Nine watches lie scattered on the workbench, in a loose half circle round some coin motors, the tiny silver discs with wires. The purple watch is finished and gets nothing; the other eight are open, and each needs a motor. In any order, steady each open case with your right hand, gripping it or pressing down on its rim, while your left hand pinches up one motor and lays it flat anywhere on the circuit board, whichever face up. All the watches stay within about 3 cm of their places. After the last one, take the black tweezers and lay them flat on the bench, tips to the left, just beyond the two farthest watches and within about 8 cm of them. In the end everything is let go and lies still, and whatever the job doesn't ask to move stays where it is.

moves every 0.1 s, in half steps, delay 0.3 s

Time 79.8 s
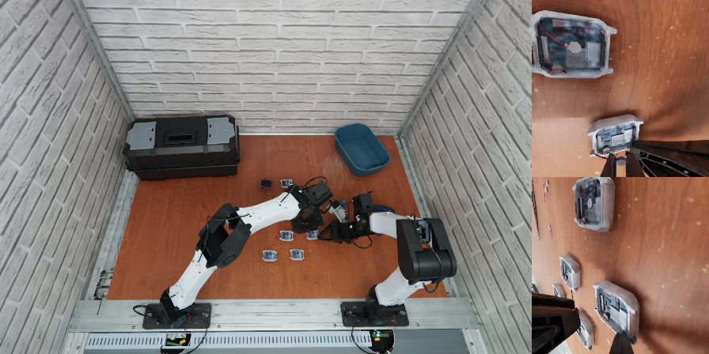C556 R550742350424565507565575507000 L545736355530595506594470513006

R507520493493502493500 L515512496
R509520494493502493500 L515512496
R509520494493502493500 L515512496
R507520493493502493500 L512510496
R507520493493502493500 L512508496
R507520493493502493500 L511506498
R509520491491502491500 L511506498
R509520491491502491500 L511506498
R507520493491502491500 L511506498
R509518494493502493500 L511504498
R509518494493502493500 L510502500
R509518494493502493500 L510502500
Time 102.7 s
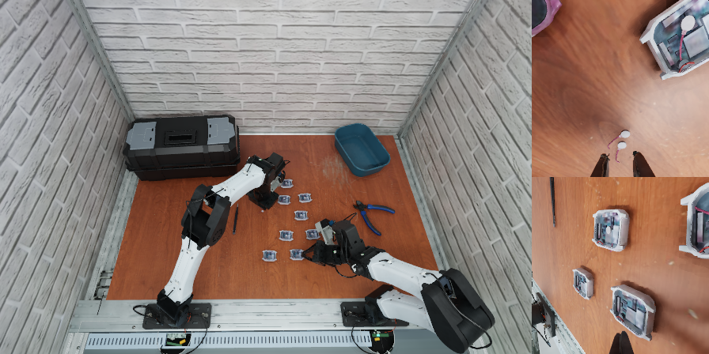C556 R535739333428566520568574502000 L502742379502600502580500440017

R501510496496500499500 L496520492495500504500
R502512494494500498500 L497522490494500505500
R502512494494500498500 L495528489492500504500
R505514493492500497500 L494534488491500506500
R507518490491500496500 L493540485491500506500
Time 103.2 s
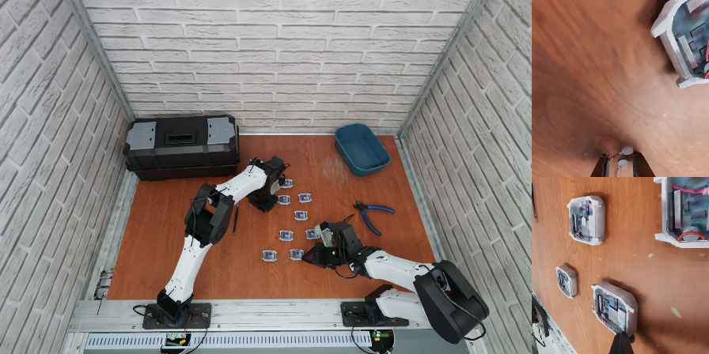C556 R535742332429568517569572499000 L502745378500600500580500440017

R511520488489502495500 L492546484490500508500
R511520488492502494500 L491546481490500508495
R511520488492502494500 L491546481490500508495
R511520488493502493500 L491546481488500506495
R511520488493502493500 L491546481488500506495
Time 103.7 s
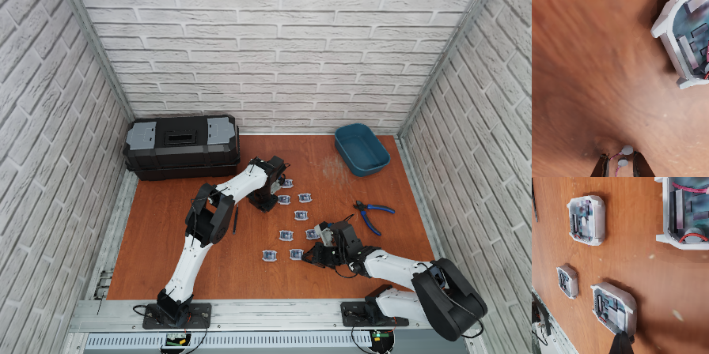C556 R535742332428567517568573499000 L501745378499600499580500439015

R511520488493502493500 L491546481488500506495
R511520488492502494500 L489546480488500506495
R511520488492502494500 L489546480488500506495
R511520488491502491500 L491546479488500506495
R511520488491502491500 L491546479488500506495
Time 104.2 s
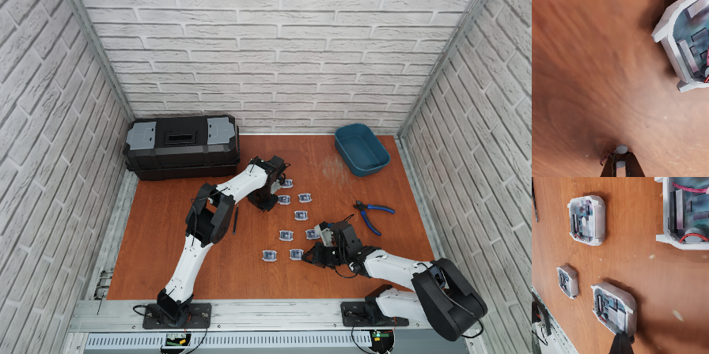C556 R535742332428567517568573499000 L502745379500600499580500439006

R511520488491502491500 L495516487495500504507
R511520488491502491500 L499488492501500498500
R511520488491500491500 L501474496505500496500
R509520487490500493500 L501446498506500495500
R509520487491500491500 L503416500510500492500
R511520488491502491500 L504416501510500492500
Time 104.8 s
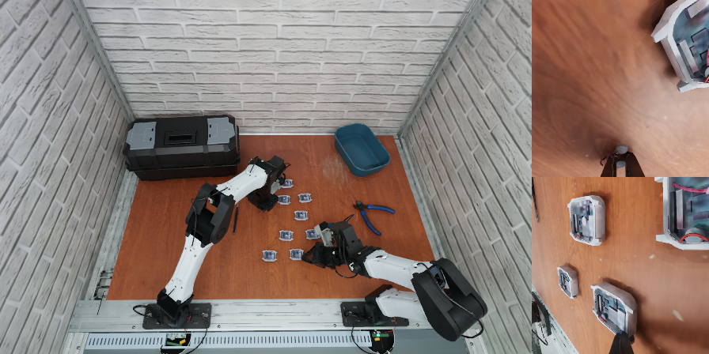C556 R535742332428567517568573499000 L502745379500600499580500439006

R511520488491502491500 L521414481508486486500
R511520488491502491500 L537424455501474481500
R511520488491500491500 L548444429495468479500
R511518488491500491500 L557460408492466480500
R511520488491500491500 L562470409492468480500
R511520488491502491500 L564476416493466478500
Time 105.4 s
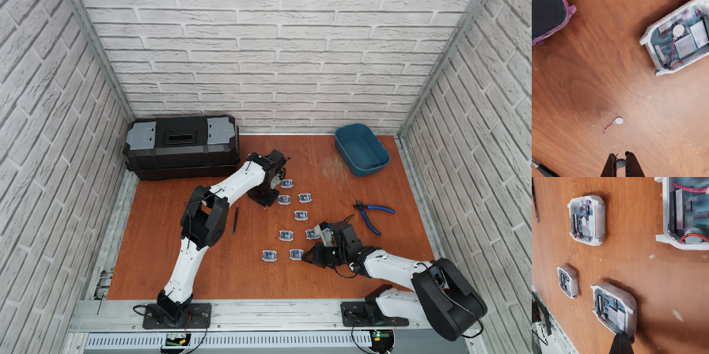C556 R535742332428567517568573499000 L504734377505600503585498447006

R511520488491502491500 L564474423494464477500
R511520488491502491500 L561474428497464476500
R511520488491502491500 L563476427497464476500
R511518488491502491500 L566478424496464475500
R511518488491500491500 L562482429496466475500
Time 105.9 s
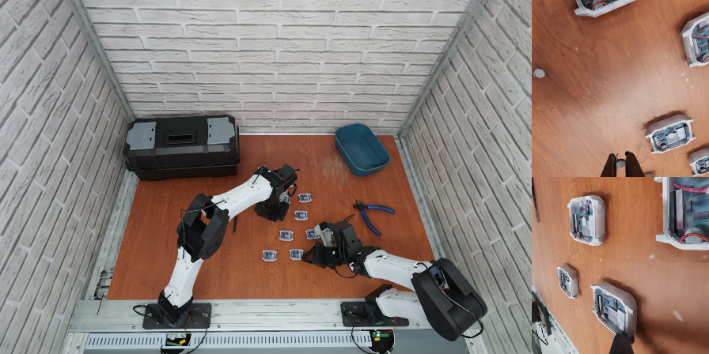C556 R535742332428567517568573499000 L512734361510599499591490460006

R509518487491500491500 L561486431496466475500
R509520487491500491500 L555488439496468478500
R511520488491502491500 L552486446498470479500
R511520488491502491500 L547484455498474479500
R511520488491502491500 L534482465498478482500
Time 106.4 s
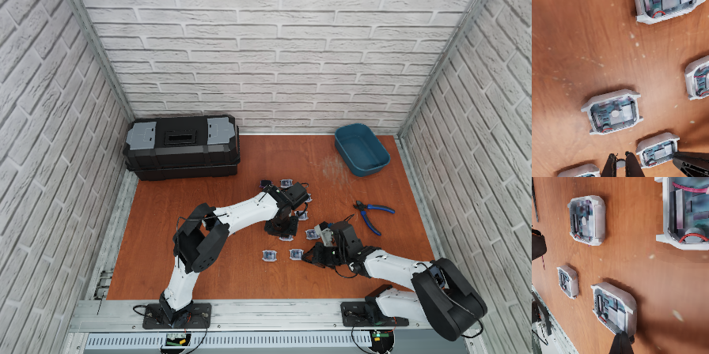C556 R535742332428567517568573499000 L523735346519598499596481479006

R509520487491500491500 L527484472500482483500
R509518487491500491500 L523486477499484484500
R509518487491500491500 L522490476500486486500
R511520488491502491500 L521490478499488487500
R511520488491502491500 L519488477499490487500
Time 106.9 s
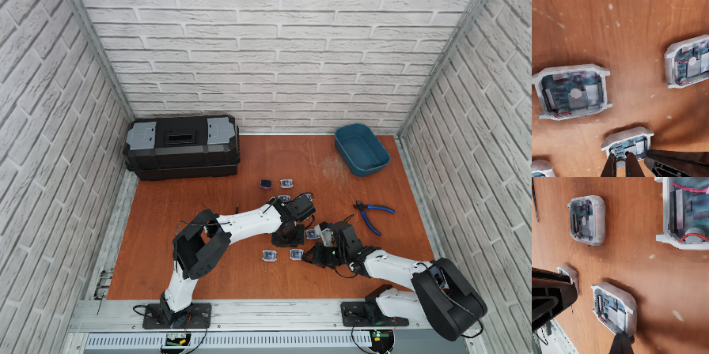C556 R535742332428567517568573499000 L528737340525597501596475491006

R511520488491502491500 L519486479499492487500
R509518487491500491500 L518488478499492487500
R509518487491500491500 L514486480499494487500
R509518487491500491500 L512484484500496490500
R511518488491502491500 L509478487500498490500
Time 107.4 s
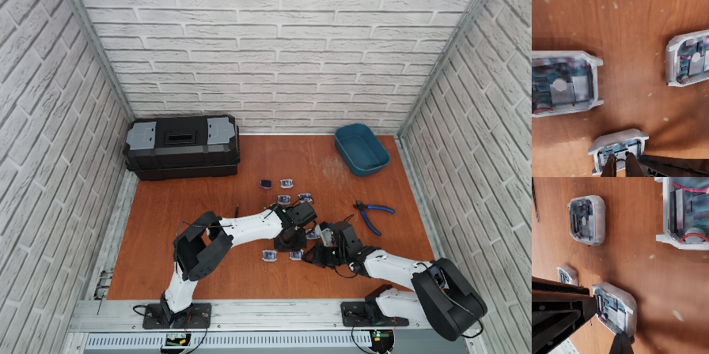C556 R535742332428567517568573499000 L530739338527596502596473497006

R511520488491502491500 L511476488501498491500
R511518488491500491500 L509476487501500491500
R509518487491500491500 L509476487501500491500
R509520487491500491500 L508476486501500491500
R511520488491502491500 L508476486501500491500
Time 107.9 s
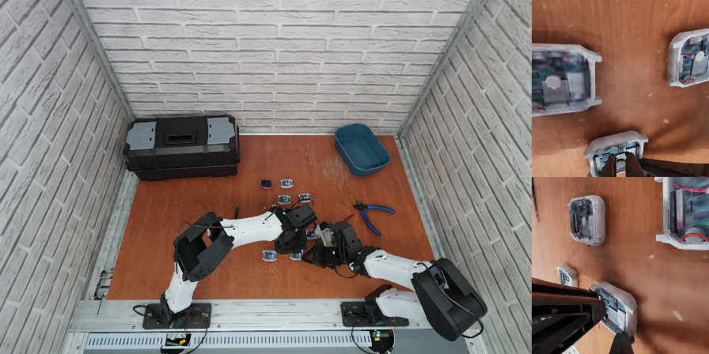C556 R535742332428567517568573499000 L531740338528596502596472499006

R511520488491502491500 L505478486500500493500
R511520488491502491500 L505478486500502493500
R511520488491502491500 L505478486500502493500
R509520487491500491500 L505478486500502493500
R509518487491500491500 L505478486500500493500
R509518487491500491500 L505478486500500493500
R511518488491502491500 L505482489500500493500
R511520488491502491500 L505488489
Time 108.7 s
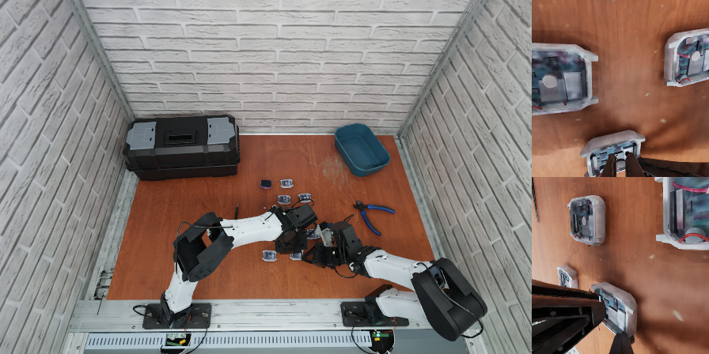C556 R535742332428567517568573499000 L531740338529596502596471499006

R511520488491502491500 L502490490
R509518487491500491500 L502490490
R509518487491500491500 L502488490
R509518487491500491500 L502488490
R511520488491500491500 L504488491
R511520488491502491500 L502488490
R511518488491502491500 L504488491
R511520488491502491500 L504488491
R511520488491500491500 L504488491
R509520487491500491500 L504488491
R511518488491502491500 L501488488501502496500
R511520488491502491500 L500488490501504496500
R511520488491502491500 L499492494
R511518488491500491500 L500496497
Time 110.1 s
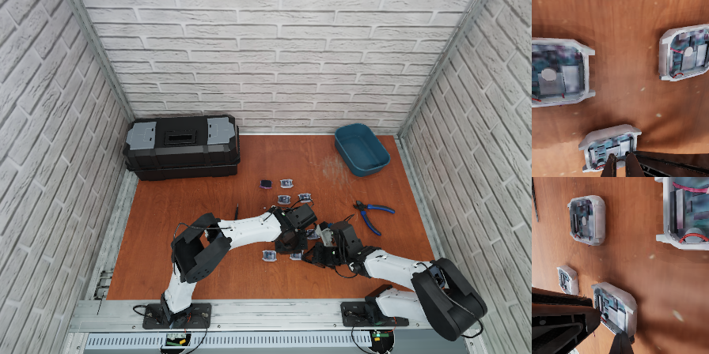C556 R535742332428567517568573499000 L531738337531595502595469499006

R509518487491500491500
R511518488491500491500
R511520488491502491500
R511520488491502491500
R511520488491502491500
R511520488491502491500
R511520488491502491500
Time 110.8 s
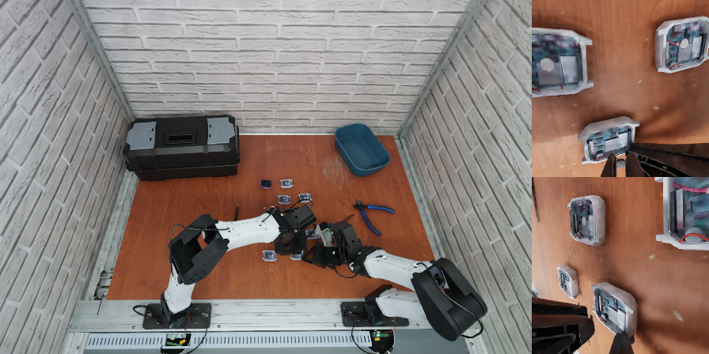C556 R535742332428567517568573499000 L531737336532595502595468499006

R511518488491502491500
R509518487491500491500
R509518487491500491500 L498512499498502503500
R509518487491500491500 L495524497495502507500
R511520488491502491500 L495532497494502508500
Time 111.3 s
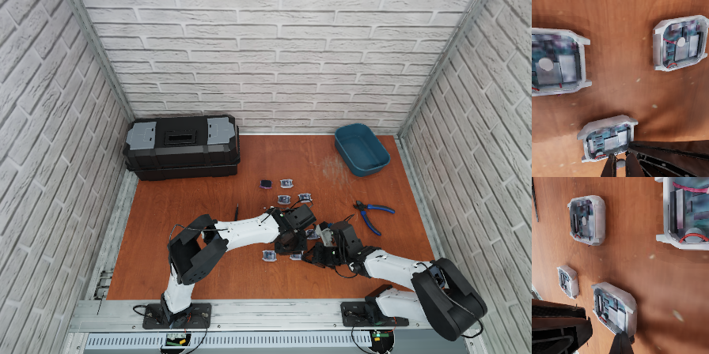C556 R535742332428567517568573499000 L531737336532595502595468498006

R511518488491502491500 L492540497495500511500
R511520488491502491500 L491544496494500513500
R509518487491500491500 L491544496494500513500
R509518487491500491500 L491542496495500511500
R509518487491500491500 L491540496495500511500
R511520488491502491500 L491540496495500511500
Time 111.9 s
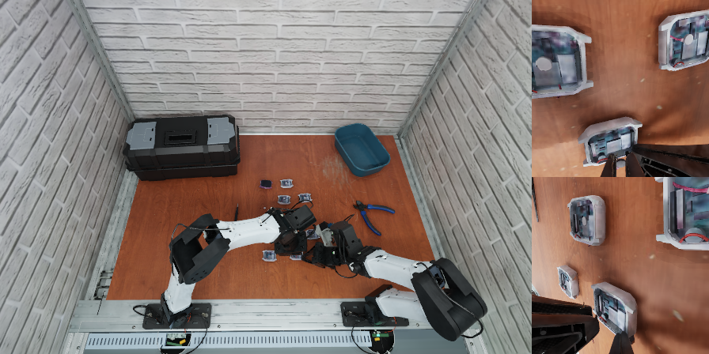C556 R535742332428567517568573499000 L531739335531595501595469497006

R511520488491502491500 L489544495492500511500
R511520488491500491500 L491540496493500510500
R509518487491500491500 L491534496493500510500
R509518487491500491500 L492530497496498509514
R511520488491502491500 L492528497496498509506
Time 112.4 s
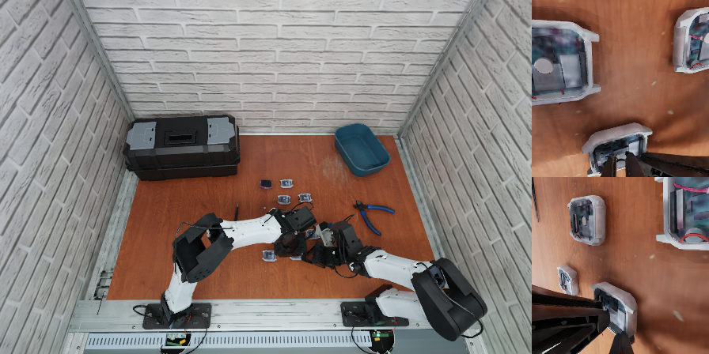C556 R535742332428567517568573499000 L530742335529596499596471497006

R511520488491502491500 L491528499496498509500
R511520488491502491500 L492528497494498508495
R511520488491502491500 L492528497494498508500
R509518487491500491500 L492528497494498508500
R509520487491500491500 L492528497496498509500
